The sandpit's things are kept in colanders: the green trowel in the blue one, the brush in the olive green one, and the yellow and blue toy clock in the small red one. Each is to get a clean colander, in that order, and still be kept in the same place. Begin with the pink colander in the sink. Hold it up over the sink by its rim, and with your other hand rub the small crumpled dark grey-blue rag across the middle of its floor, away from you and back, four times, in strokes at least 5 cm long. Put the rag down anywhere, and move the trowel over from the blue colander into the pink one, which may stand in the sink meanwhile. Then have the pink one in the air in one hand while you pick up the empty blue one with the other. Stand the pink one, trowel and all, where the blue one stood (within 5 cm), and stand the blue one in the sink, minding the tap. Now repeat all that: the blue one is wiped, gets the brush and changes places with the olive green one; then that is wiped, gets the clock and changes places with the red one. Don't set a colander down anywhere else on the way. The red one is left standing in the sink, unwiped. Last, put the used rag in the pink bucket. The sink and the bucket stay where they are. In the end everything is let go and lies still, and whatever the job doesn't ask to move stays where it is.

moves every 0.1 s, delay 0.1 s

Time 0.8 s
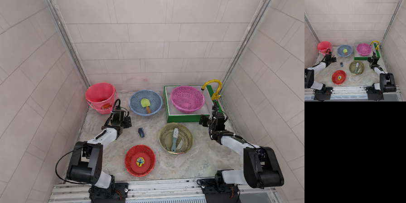C550 R598697386512554583402493518086 L452704381496573568402509484078

R487488505466512538488 L536514464458481499489
R486495506462516537481 L525526459465483503494
R487497503460519536487 L518528462474486505500
R488498501461521532482 L509524470484489505500
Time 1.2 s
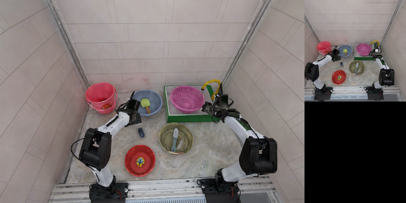C550 R595686396498575566411468533062 L469706377495591540404507471065

R489498499463523529488 L505518482491492505500
R489504496466522524489 L500508492497494504500
R490508495468520520495 L497502497499495503500
R490518493473517515500 L495500498499496503500
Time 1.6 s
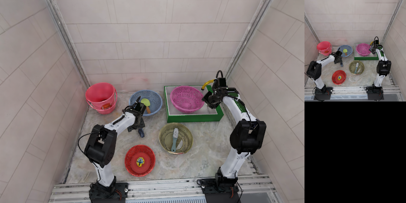C550 R592683404488589544430461559045 L472712371491595530406502466065

R491524494478514511500 L495500499499497503500
R492526491483510507500 L495500499499498503500
R493522494489506505500 L495500498499498503500
R496513496494503503500 L496500499499499503500
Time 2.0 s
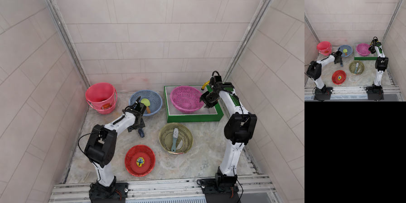C550 R591690405484595528442468575044 L472712371490595530407502464065

R497506496497502502500 L497500500
R497504496497501501500
R497504496497501501500 L500498501
R498504496497500501500 L501498501
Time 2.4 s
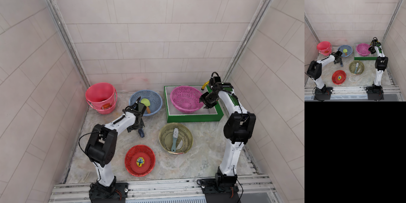C550 R591691405484595527443468576044 L471712370488595529407499463065

R498504496497500501500
R498504496
R498504496
R498503497
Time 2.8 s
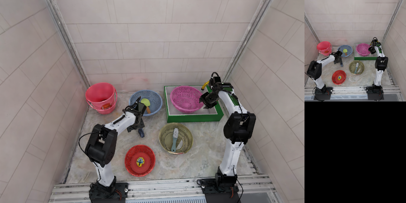C550 R590691404483595526444469577044 L471712371488595529407499463065

R499502498
hold
hold
hold
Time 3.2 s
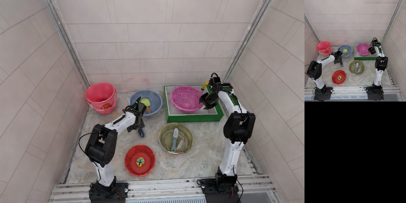C550 R590692403483595524444470577044 L471712371488595529407499463065

hold
hold
R499499501
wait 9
R500503503 L504501498
R499507504 L508502496
R498516506 L516505492499500501500
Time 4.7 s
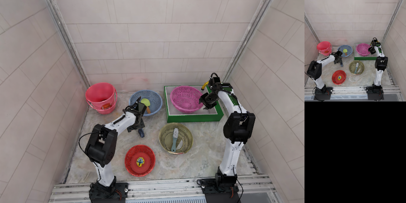C550 R590692404483595525444470577044 L472712370488595529407499464065

R496525507 L522508488499499502500
R495536508 L522516488499499503500
R494543509 L518523488498498504500
R494541510 L508529494498497504500
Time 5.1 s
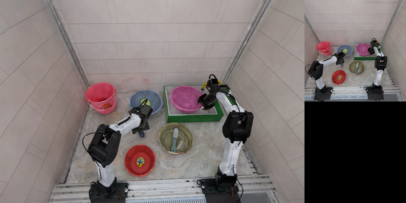C550 R588698406483595525444469577044 L480713367489595529406499467065

R495536510 L501533498499496504500
R497527509 L496531501500496503500
R498522507 L493529500500497503500
R500516504 L493521499500498502500
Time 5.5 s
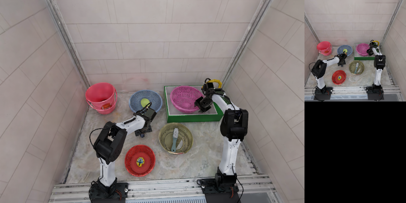C550 R586707408482595525444470577044 L483721367487595528406497466065

R500512501 L493514498
R500509499 L493510498
R500509497 L492509496499498503500
R501509496 L492509495498498503500
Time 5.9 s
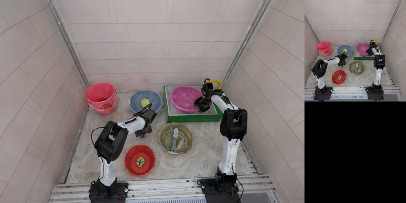C550 R586709410482595526444468576044 L483723368487595530406498466065

R501508496 L491509495498498503500
R501505498 L492509495498498503500
R500502501500501500483 L495507496498499502492
R499500502500501500483 L498504498499500501492
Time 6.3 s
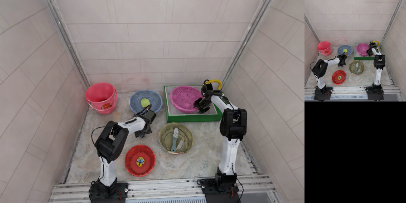C550 R586711409482595525444469577040 L482724367485595528406496465063

R499499502500500500465 L499501499500500500460
R499499501500500500473 L500500500500500500460
R501499500500500499487 L500499500500500500460
R502504493497500498489 L500499500500500500473
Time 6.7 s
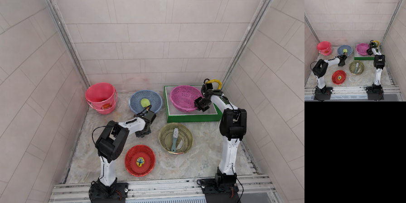C550 R585710411481594528445466576012 L482725366484595528407495465027

R502504493496500498489 L500499500500500500475
R502504493496500498489 L500499500500500500475
R502503494497500498490 L500499500500500500475
R502503494497500498490
R502503495497500498490
R502503495497500498490
R502503495497500498490
R502503495497500499490
R502503495
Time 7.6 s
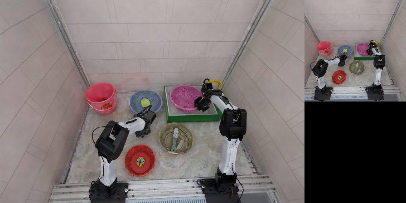C550 R585709411481594528445466576012 L482725366484595528407495465026

R502504495
R502504496
R502504496
R502504496
R502504496
R502504496
R502504496
R502504497
R502504497
R501504497
R501504497
R501503497
R501499497
R500494496
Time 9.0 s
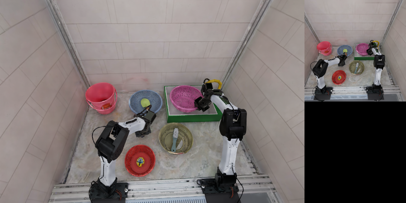C550 R585709411481594528444467576012 L482725366484595528407495465026

R497485495498501503490
R495477494497503506490
R486468491496503513490 L501494501
R475461490497503519490 L501489501
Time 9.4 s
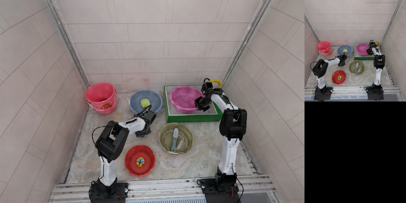C550 R585707408482596522444471578012 L482725366484595528407495465026

R462455486501498522490 L502477501
R452448486505492523490 L502467501501501499490
R448441486514485516490 L506453502503504498490
R447434487522480509490 L510444502504507496490
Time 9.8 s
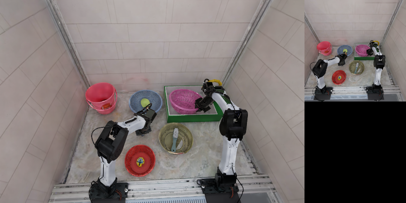C550 R581704401473596511446475581012 L482720367484595528407495465026

R451430491530476501490 L520436504506512494490
R455430489531473494490 L528434504508518493490
R468439491530473489490 L537433504509523492490
R483450501531475485490 L542433506510527491490
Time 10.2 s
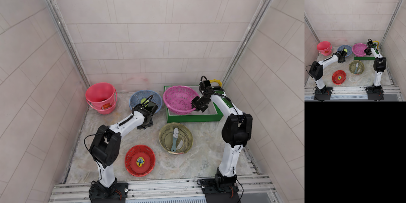C550 R572692396477595523430467564012 L488701371492592538404503473026

R495459513531477485490 L546434509512529490490
R499460524532478486490 L549435510513530490490
R503459526529481486490 L553437511514531490490
R507457526526485486490 L558438514516532490490
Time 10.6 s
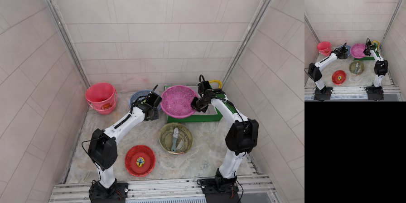C550 R572687393484593533414470542012 L501682376511586549401514498026

R506454524523490489490 L563449520517533490490
R506452522520494492490 L569463526516534491490
R505455520518497495490 L575481534516533492490
R502459520518499498490 L579489538518533492490
